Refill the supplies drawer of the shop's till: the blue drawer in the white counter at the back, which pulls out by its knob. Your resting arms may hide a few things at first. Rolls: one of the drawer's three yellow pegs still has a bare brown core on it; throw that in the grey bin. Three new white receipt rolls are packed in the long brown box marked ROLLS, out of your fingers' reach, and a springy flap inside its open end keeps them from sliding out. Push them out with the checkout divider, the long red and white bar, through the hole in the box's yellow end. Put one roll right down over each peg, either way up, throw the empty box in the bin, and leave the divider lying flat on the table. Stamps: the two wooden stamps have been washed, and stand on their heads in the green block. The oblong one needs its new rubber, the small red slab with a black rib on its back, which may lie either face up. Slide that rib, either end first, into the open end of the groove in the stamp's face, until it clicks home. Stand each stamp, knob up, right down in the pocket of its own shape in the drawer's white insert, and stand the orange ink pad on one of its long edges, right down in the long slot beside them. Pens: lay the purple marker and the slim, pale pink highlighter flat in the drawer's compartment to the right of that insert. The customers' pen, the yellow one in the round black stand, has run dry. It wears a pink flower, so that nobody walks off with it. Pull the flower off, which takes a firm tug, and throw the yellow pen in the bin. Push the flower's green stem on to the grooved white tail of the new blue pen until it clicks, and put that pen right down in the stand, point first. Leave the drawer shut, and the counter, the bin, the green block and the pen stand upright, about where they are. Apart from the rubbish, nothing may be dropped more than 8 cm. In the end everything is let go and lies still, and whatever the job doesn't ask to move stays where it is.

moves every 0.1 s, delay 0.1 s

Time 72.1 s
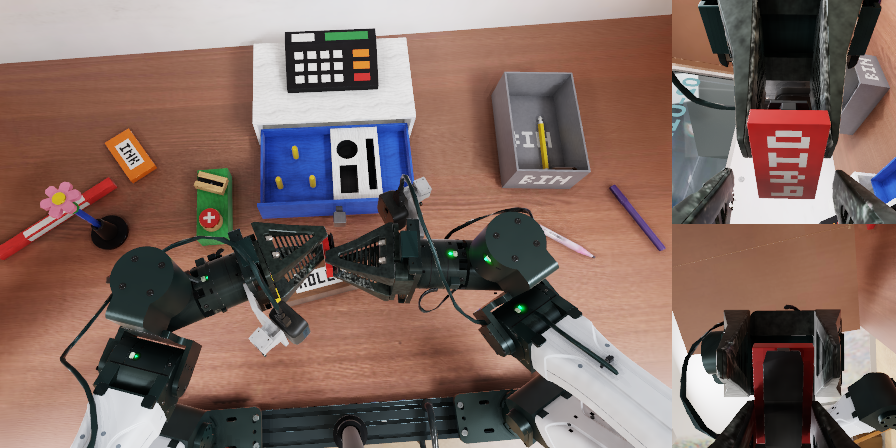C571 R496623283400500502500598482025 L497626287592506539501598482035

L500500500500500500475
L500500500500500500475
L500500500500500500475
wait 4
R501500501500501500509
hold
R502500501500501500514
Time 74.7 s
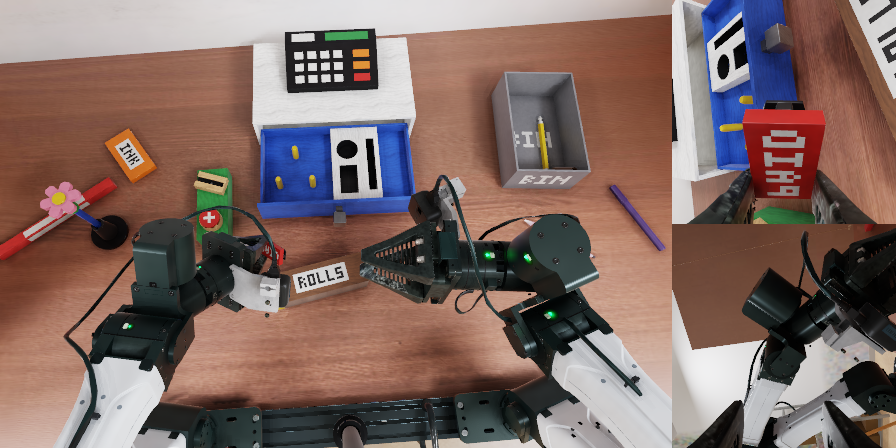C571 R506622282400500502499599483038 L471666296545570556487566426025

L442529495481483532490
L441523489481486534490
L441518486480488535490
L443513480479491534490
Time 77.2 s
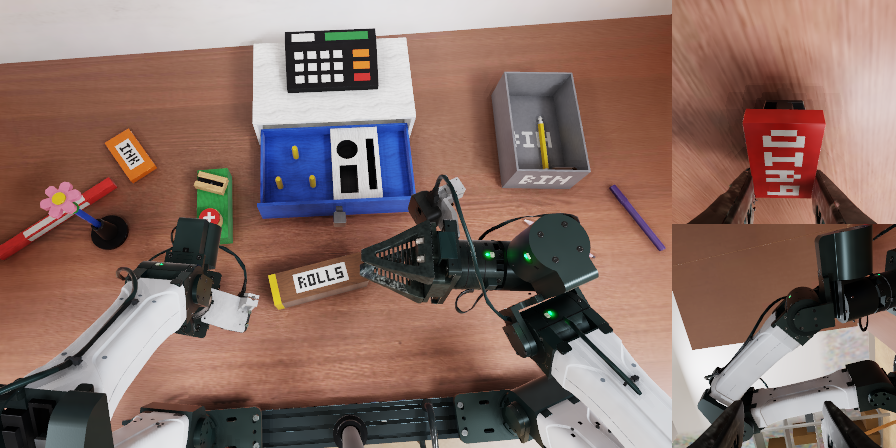C571 R506625283400502503501598481058 L438693278474596506482501402025

R469505539540507483520 L500499499500499500514
R462506545547504477500 L500499500500499500513
R460512541548499473500 L500492500501499500508
R460516537547495471500 L500486501
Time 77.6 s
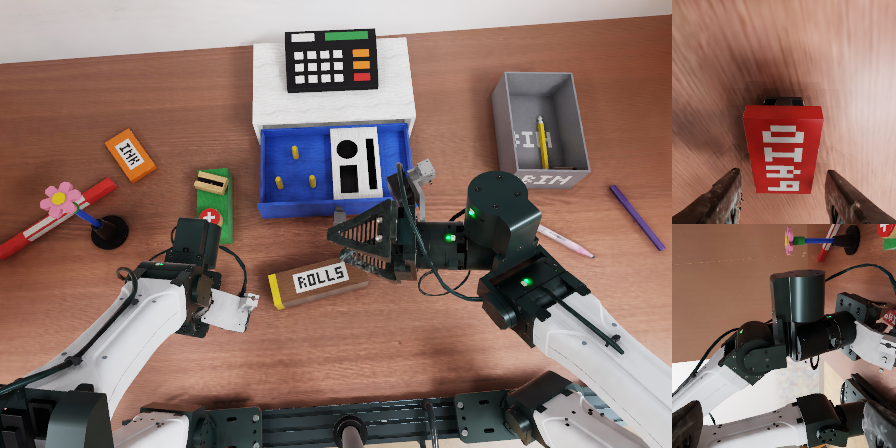C571 R495633293404526507526596504078 L438693277474596505482500402037

R464519530544490471500 L498474500503494499500
R466519526541487471500 L497463503507489498500
R471519521539483472500 L489467499512476497500
R473519517537480473500 L483477491514466496500
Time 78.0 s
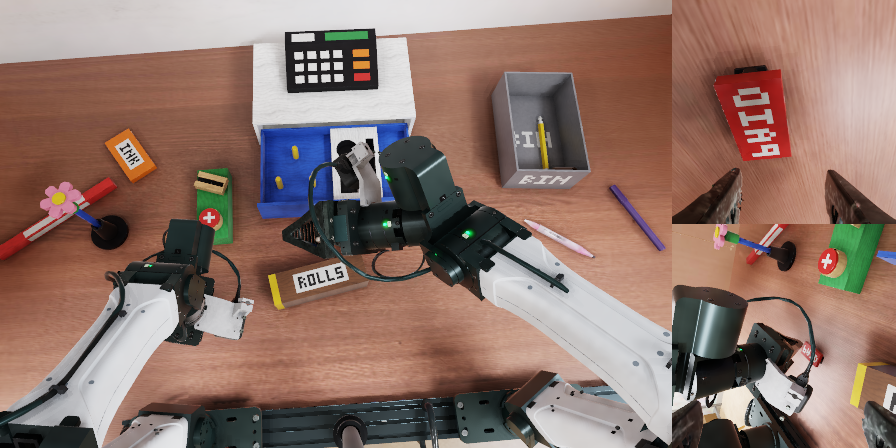C571 R485645298417556505554577535078 L435686273474597502491499400037

R478520512535477473500 L479487480513460495500
R480521509533475473500 L478495471511459494500
R483520506531473474500 L479499471510459493500
R484519505529472474500 L479499476510459493500
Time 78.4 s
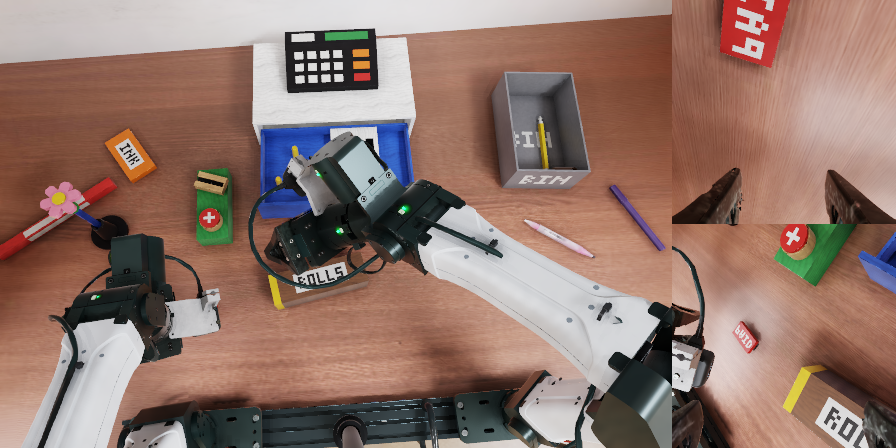C571 R480656297438578502560546565078 L426683265474597502535511407037

R486516504527471475500 L479499484511458493500
R487514503526471476500 L479499489511457493500
R490512501524469478500 L478499497511456493500
R493510499521468478500 L477498505512455494500
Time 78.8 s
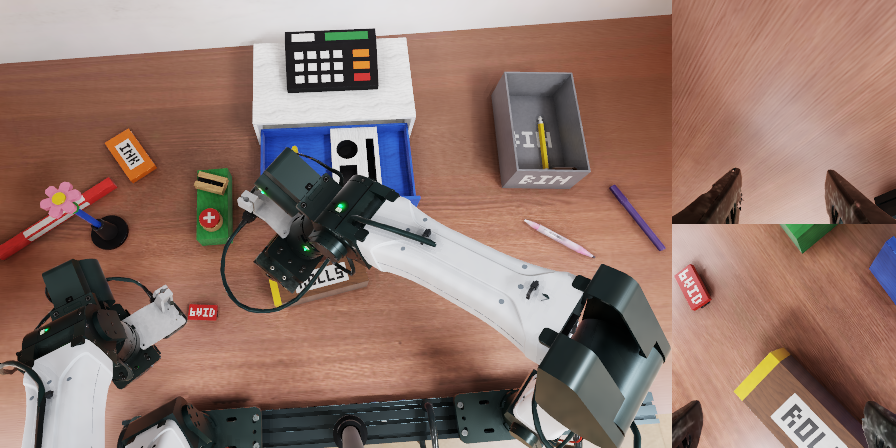C571 R477664294462593502546517587078 L418683258479598497574515434037

R495509499519466478500 L473495514513454495500
R494508498517465479500 L469491520514453497500
R495508498515463479500 L468491522514453498500
R495508497513462478500 L468492521513453498500
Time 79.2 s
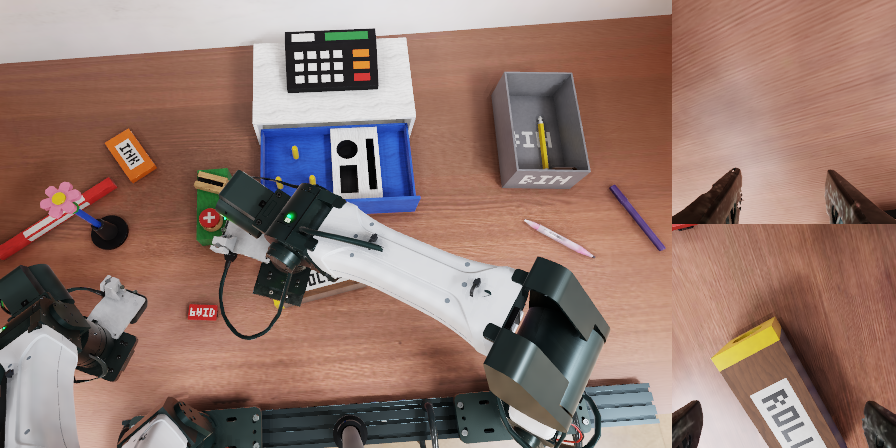C571 R478669290486599503516499599078 L409684260483598495596515477037

R495509495511463479500 L467492521513453498500
R495509493509465479500 L466491521513452499500
R495506494506475485500 L466491521513452499500
R493502497504484491500 L465491520513452499500
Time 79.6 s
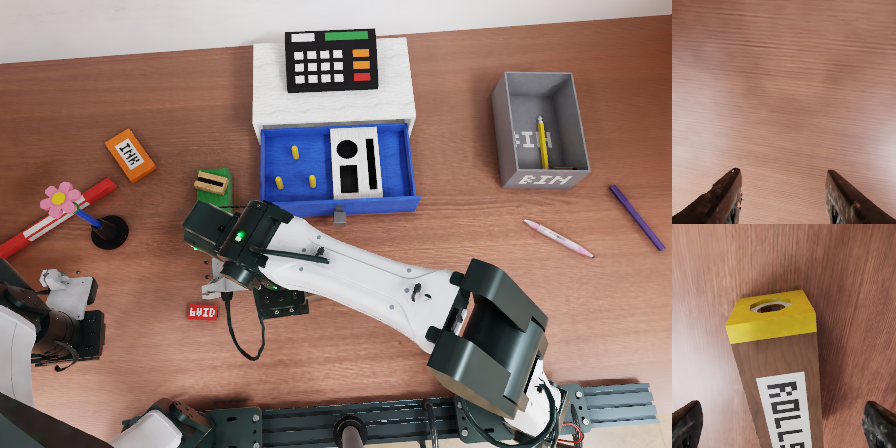C571 R479674285508599507482495598078 L399683264486599495596514524037

R493498501503491497500 L465492520513452499500
R493496503503495500500 L465492520512452499500
R493496502503496500500 L466492520511451499500
R494496501502497500500 L466492519511451499500
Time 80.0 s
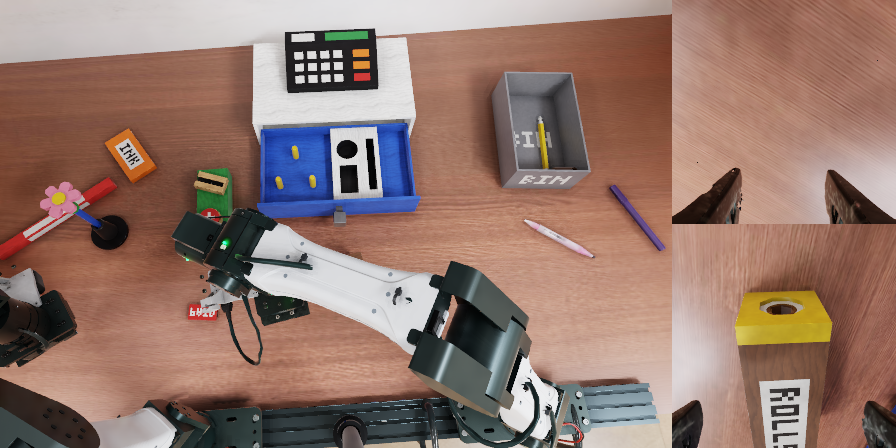C571 R479675285511599508477495597078 L387683269488599497574511566037

R493496501502497500500 L466493518511450499500
R493496501502497501500 L467493517510450498500
R495497500 L466493522510450498500
R498499500 L465493526510449498500
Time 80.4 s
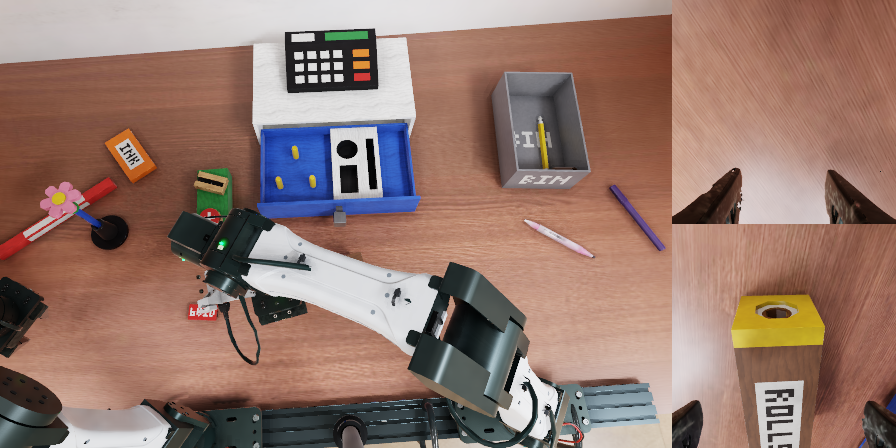C571 R478674285510599509475494597078 L375682273490599498535506594037

R498499500 L465493535510449498500
L466493541510449498500
L465493550510449499500
L465493555510449499500
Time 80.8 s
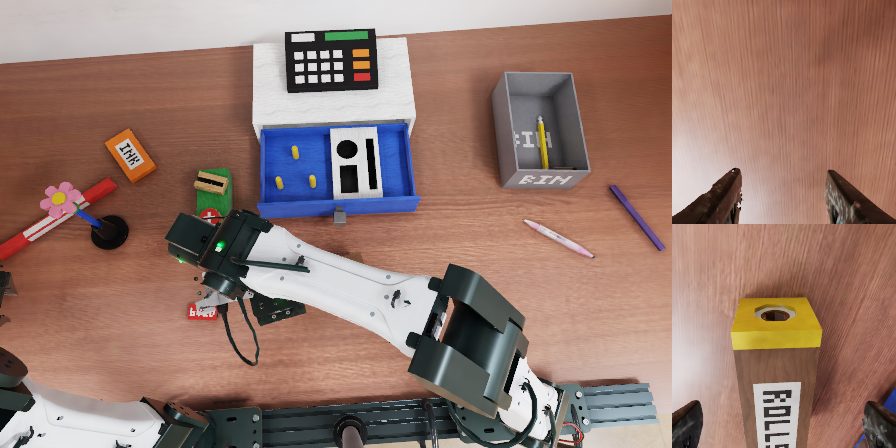C571 R477674285510599510474493596078 L362681282492600499486499599037

L467494562509453498500
L468495563509455498500
L474496554508467498500
L481496543506479499500
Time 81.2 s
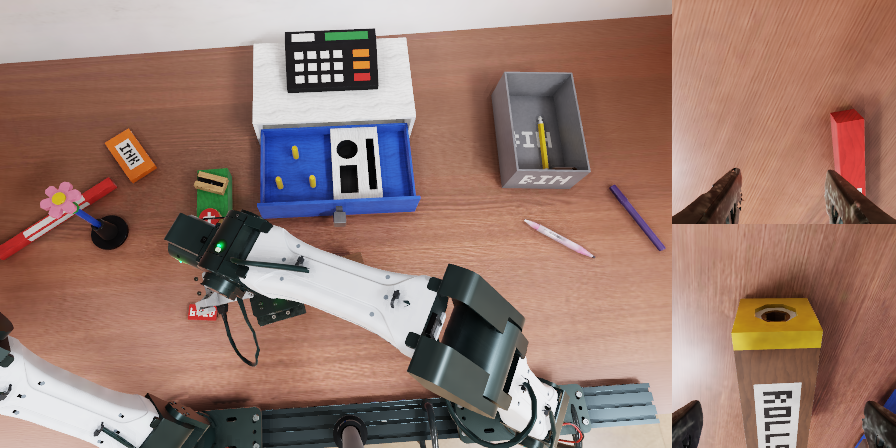C571 R477674285510599510474493596078 L350680300493600502446494584037

L492496528505489499500
L497496519504494500500
L502497513503497499500
L503498511
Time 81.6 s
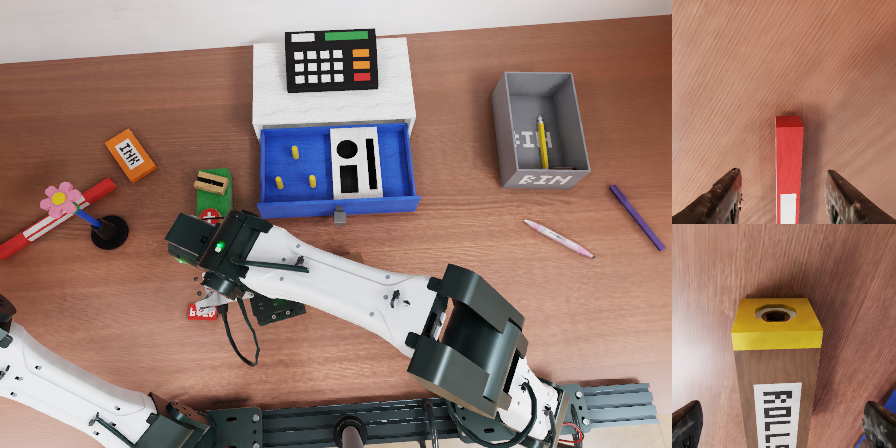C571 R477674285510599510474493596078 L347680304492600504438492578037

L504499511
L504500511
L503500509
L502500506
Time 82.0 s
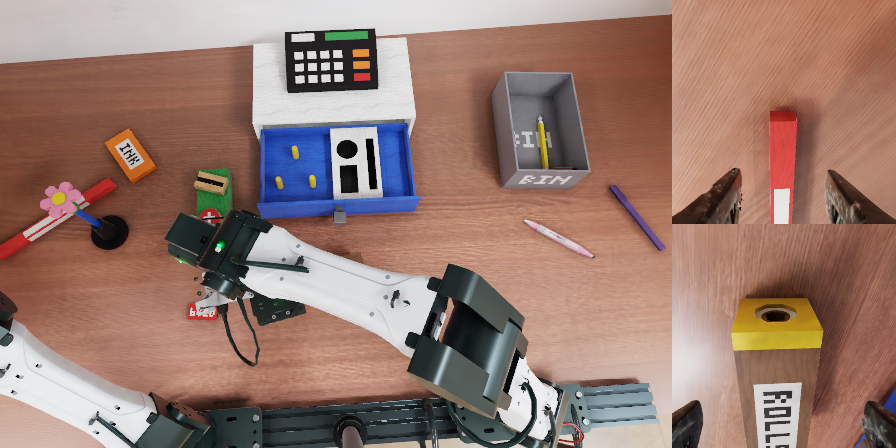C571 R477674285510599510474493596078 L348680306493600505438492578037

L501499502
hold
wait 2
R500507501499501499500 L500506500499500500500
R501513501498501498500 L500513500499500499500
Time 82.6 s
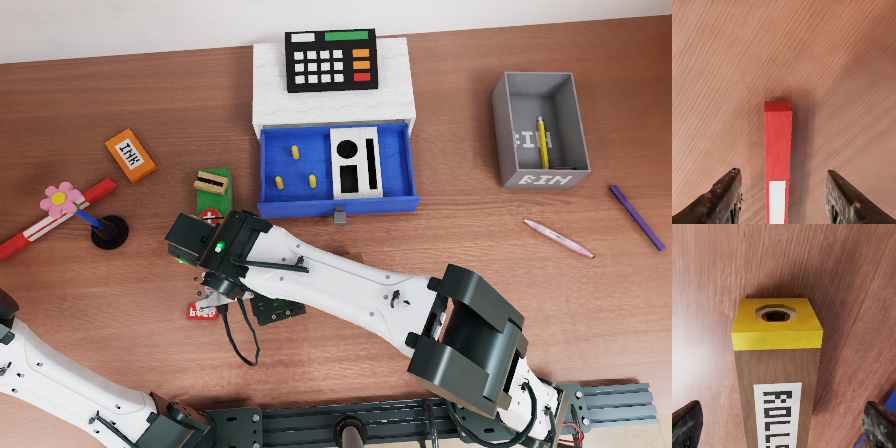C571 R477674285510599510474493596078 L348680306494600505438492578037

R502525501497502495500 L501525500497501497500
R504532501495502494500 L503536499496501496500
R503532501496502494500 L502537499497501496500
R501528501497502496500 L501532499497501497500
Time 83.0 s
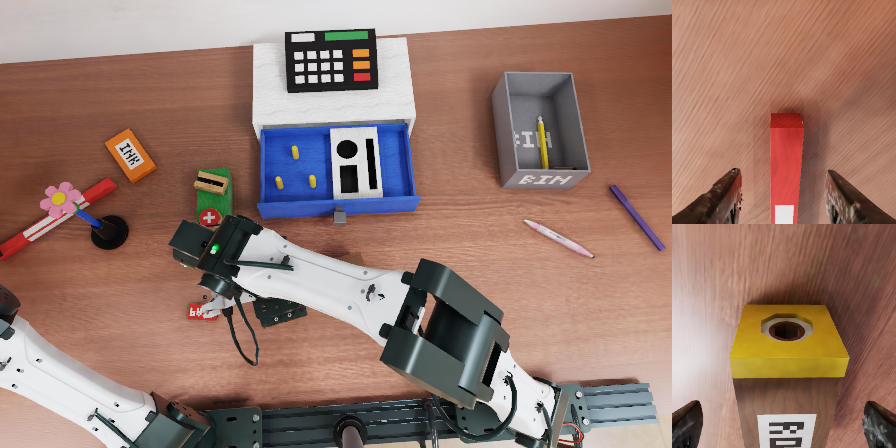C571 R479684285519598506474500596078 L348688306497600502438496578037

R498517502498502499500 L502523498498501498500
R498510503 L502517499
R497504503 L502509499
R497501503 L504508497
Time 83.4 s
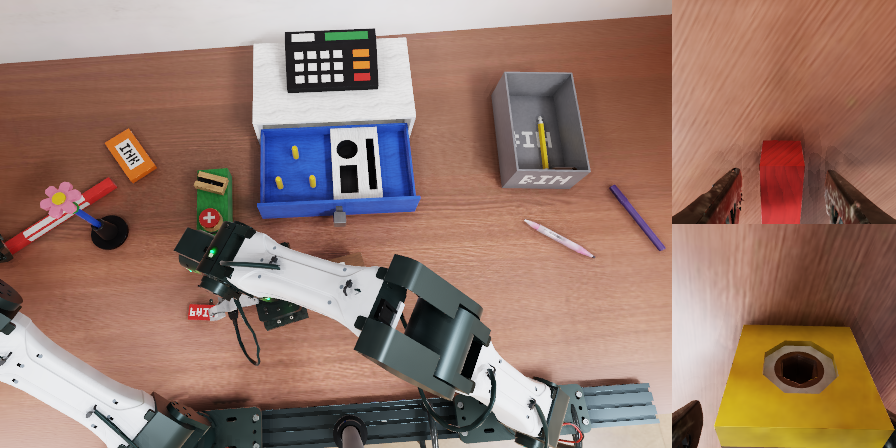C571 R479689285522598505474501596078 L348693307498600502438497578037

R499501502 L505508496
R499501502 L504507496
R499501502 L504507496
R499501502 L504507497
L504505497
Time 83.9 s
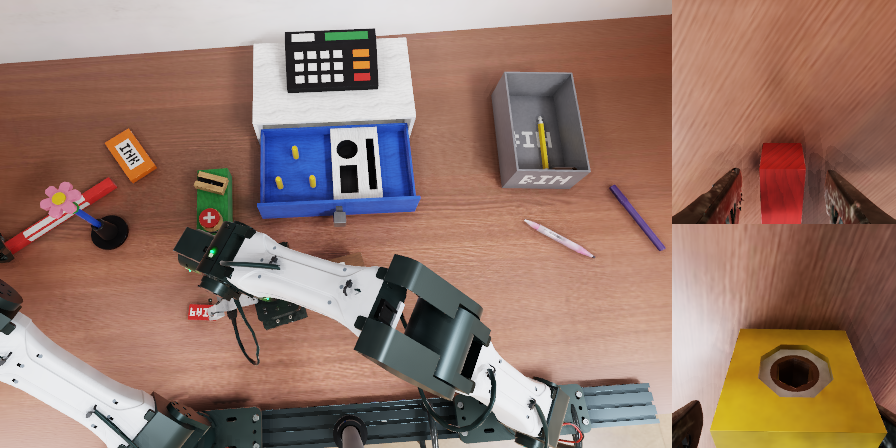C571 R479689285521598505474501597078 L348694306499600501438498578037

L502503498
hold
hold
hold
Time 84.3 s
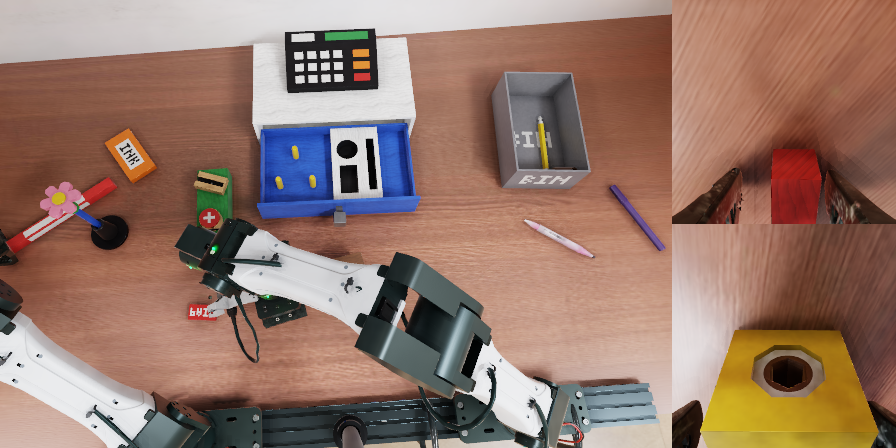C571 R479689285520598504475501597078 L349695306500600501438499579037

hold
R500500500500500499460 L500499500500500500462
R500500500500500499460 L500499500499500500462
R500500500500500499460 L500499500499500500483
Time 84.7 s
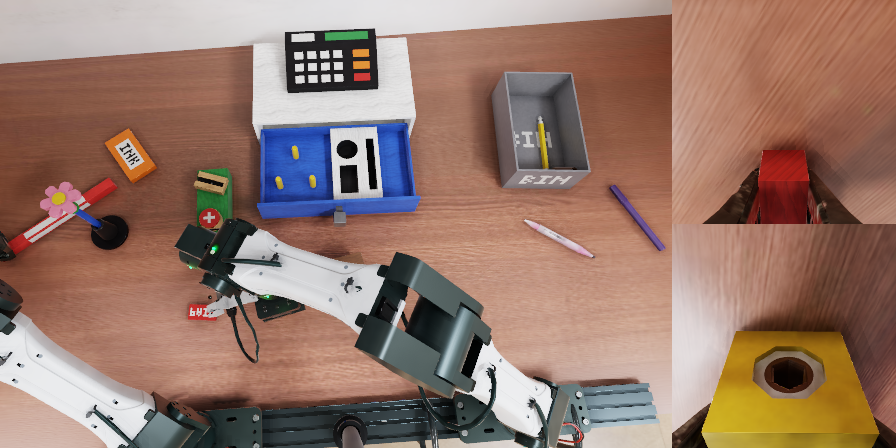C571 R478689285520598504475501597052 L349695306500600501438499579018

R499500500500500500460 L499499500500500500483
R499500500500500500460 L498499500500500500483
R500500500500500500460 L498499500
R500492500 L498491499
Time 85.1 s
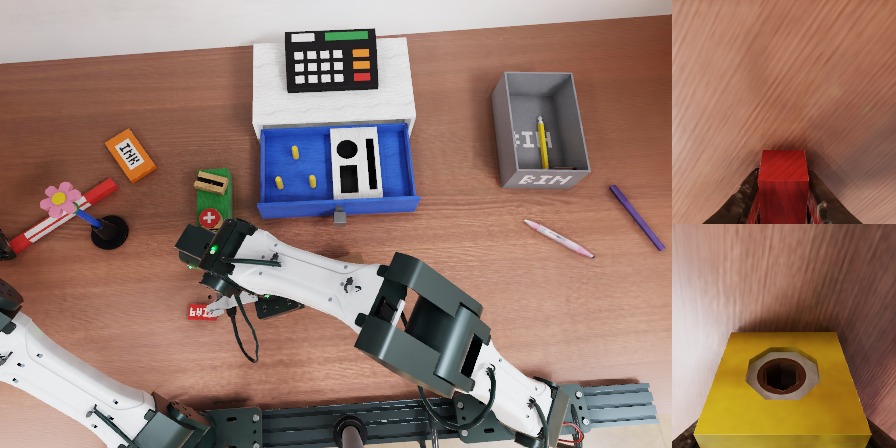C571 R478689285520598504475501597052 L349695306500600501439499579018

R500484500 L499482499
R499470495497504506490 L498464506502500503490
R497458491495508512490 L496448515506500507490
R500450487493514523490 L495432531512502515490
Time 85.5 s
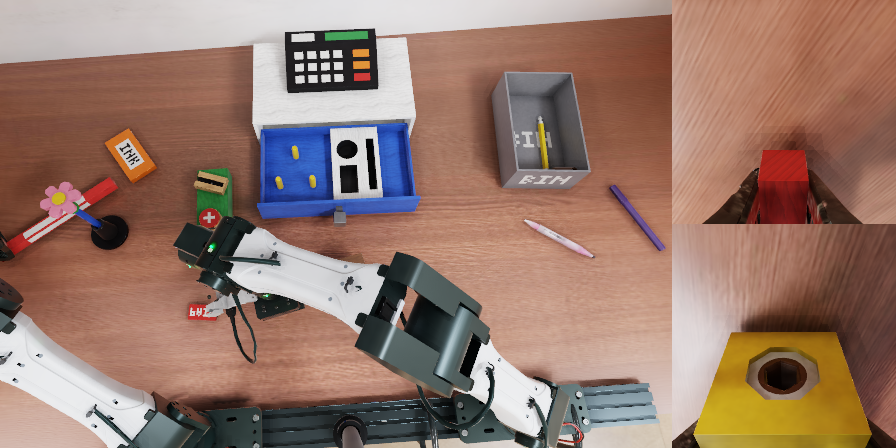C571 R479688284520598499478505597052 L350691306501600500439501579018

R503442484492518532490 L498417542516504521490
R508441483491518537490 L502404548519507525490
R511446481490517538490 L507402544519509525490
R513453477488513537490 L518414531515515523490
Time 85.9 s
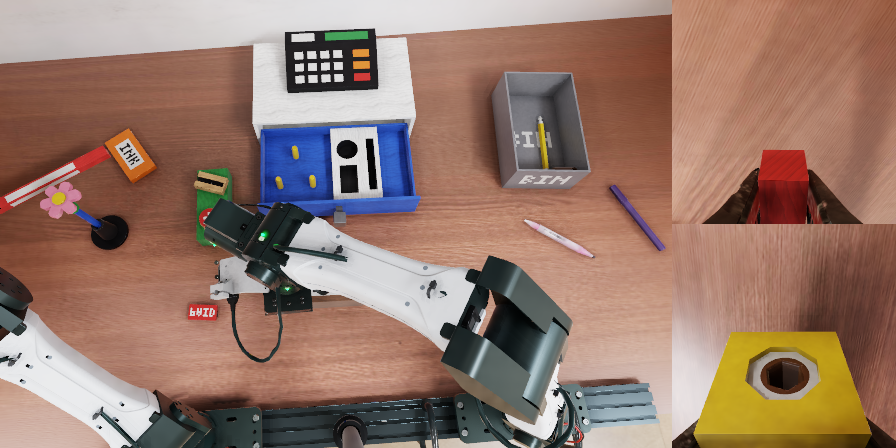C571 R479673282482598494495505600052 L351668322481596518449474582018

R514457474488509537490 L525426520511520522490
R515460472488505538490 L536433508506526523490
R516461471488501539490 L543433502504531524490
R518464469488498540490 L552433493502534526490
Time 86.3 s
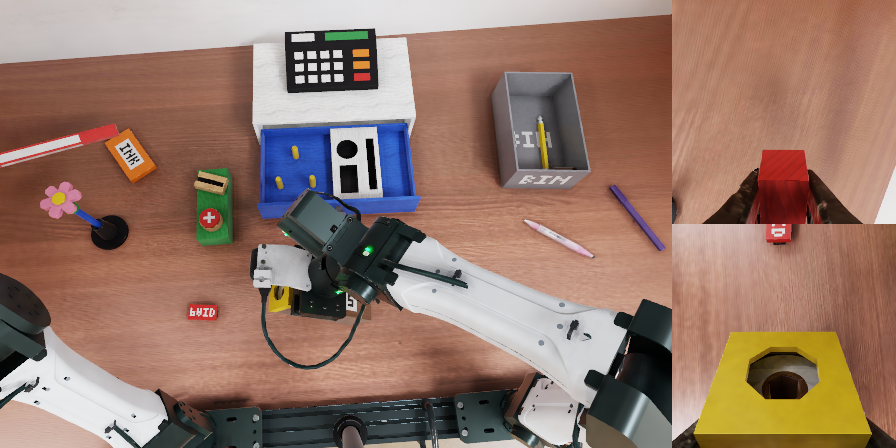C571 R484662278444583492502512599052 L362650329468588534478458588018

R519468467488496541490 L556434488502536527490
R521474466489494541490 L560437483501536527490
R523478467490493540490 L560440482501536527490
R521485473494494533490 L560443482501534528490
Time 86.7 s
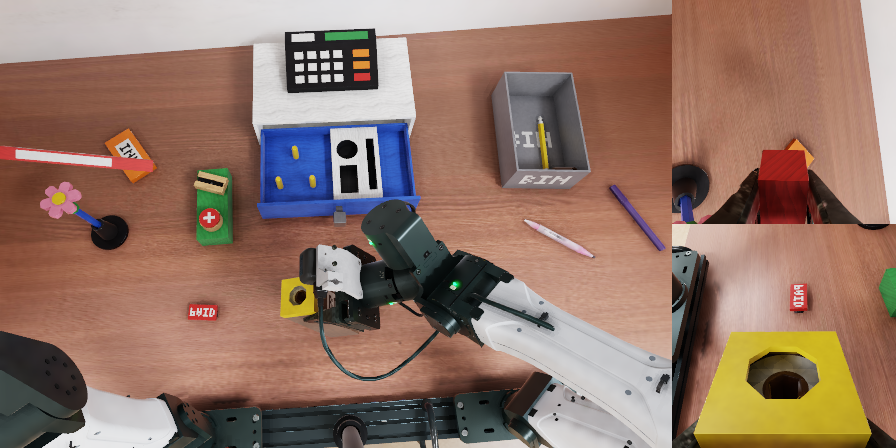C571 R489655275413549491497513599052 L382632326463578550523455586018

R519492479497494526490 L559445483502533528490
R514498487499496516490 L559446483502532529490
R510504493499498508490 L557447482503530529490
R507506493498498503490 L557448481504528529490
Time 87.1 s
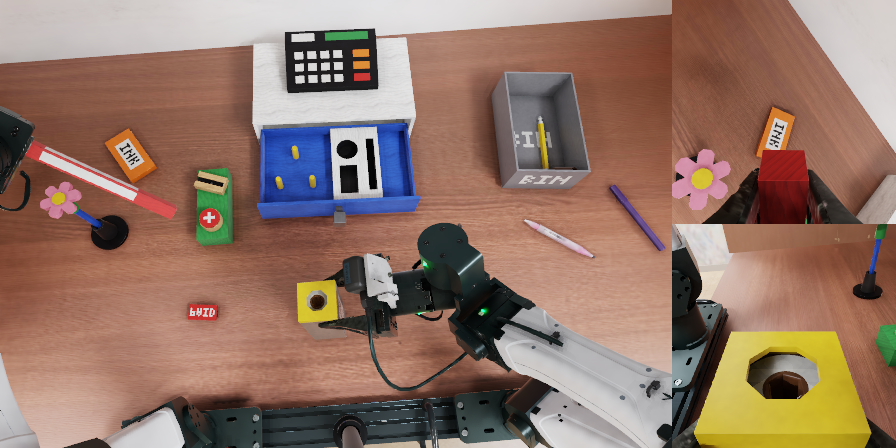C571 R493653273404528491493510599052 L404616323465567566563464569018

R505503493 L556450480504526529490
R504500493 L555453477506523527490
R504499493 L554457474507521525490
R504499493 L553463469509517521490
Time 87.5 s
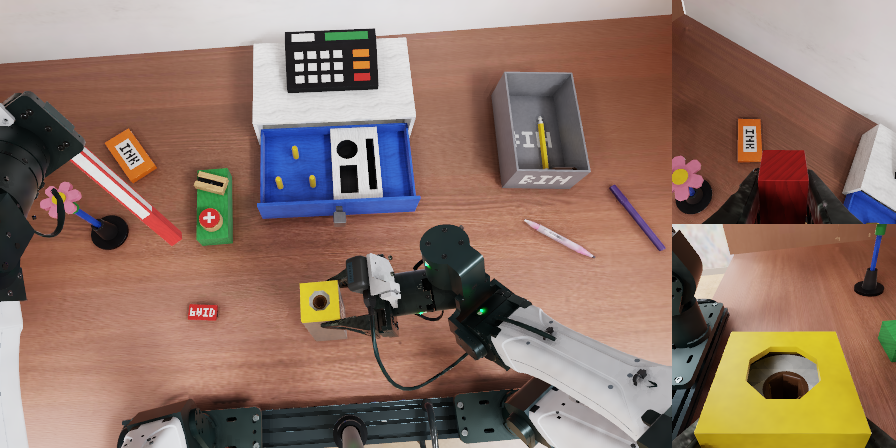C571 R493654274404528490493511599052 L425600318472552581588480544018

R504498493 L552467466511514518490
R503497494 L549473461514511515490
R501495496 L545476458516509512490
R500495498 L543479455517507509490
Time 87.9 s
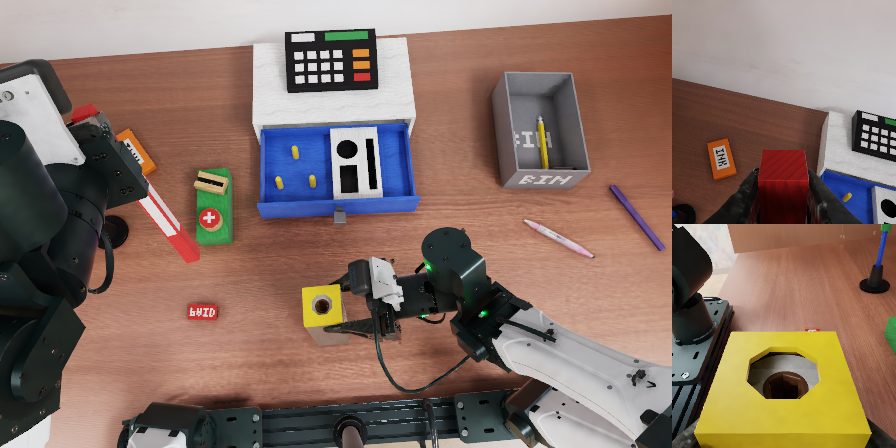C571 R494655272404527489492512599052 L448590307485536592598490519018

R500497499 L542481455518505507490
L543486456517507507490
L543489458516507508490
L547491459515509509490
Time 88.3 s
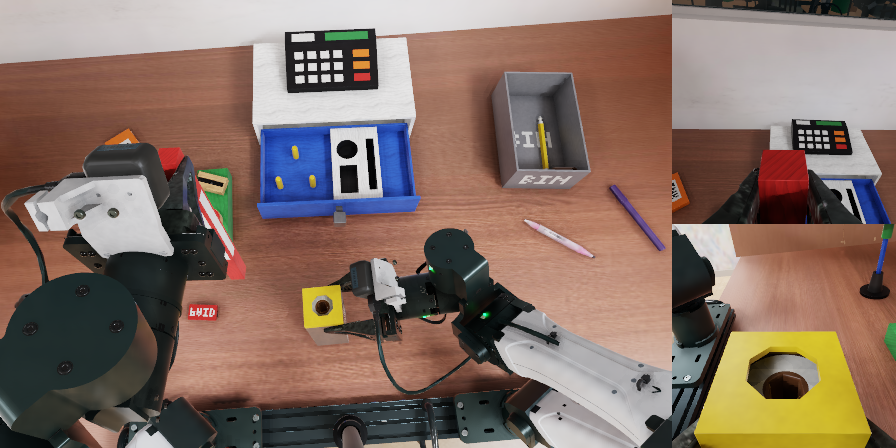C571 R494654272404526489491511599052 L473585292508517598600494493018

L552492460515512510490
L543502465512510507490
L536513471509509505490
L519522482505504503490
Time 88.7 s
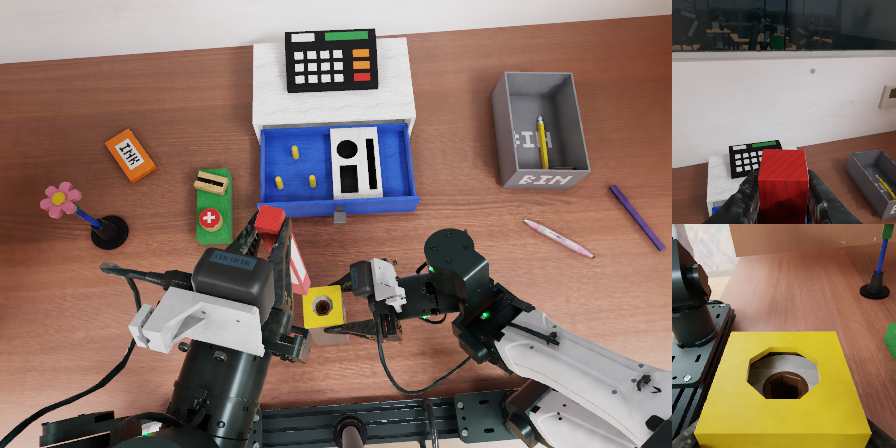C571 R494654272404526489491511599052 L493582278528501596596496472018

L507524489502501501490
L499519495
L498513497
L495507499
